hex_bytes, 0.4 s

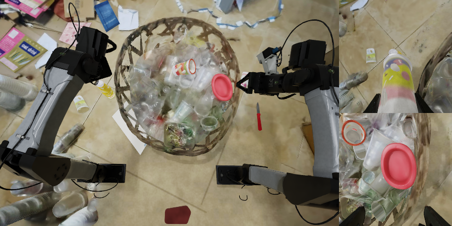R 280 548 247, -40 86 33, 92 40 8, 74. L -285 550 308, -36 84 41, 89 18 42, 42. Camera 964, -1 97 25, 100 1 0

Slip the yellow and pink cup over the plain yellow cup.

8027F77F97F58047FA3348B86DED2066832F9EC8E1
